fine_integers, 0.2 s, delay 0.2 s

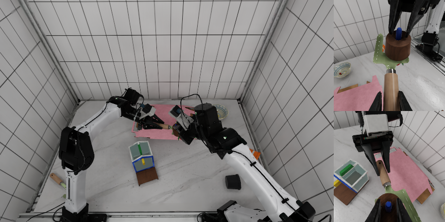R 295 -103 316, 60 58 -55, 77 -61 21, 21. L 349 -26 249, -27 -93 -25, -95 30 -12, 23. Camera -130 -64 898, 66 1 -75, 0 -100 -1
29541,-10259,31578,-22510,-12502,-13380,2104,34949,-2599,24866,10699,-16144,9802,2257

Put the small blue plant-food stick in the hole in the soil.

27597,-12701,34846,-22776,-12165,-13374,2940,34939,-2583,24889,10696,-16144,9803,0
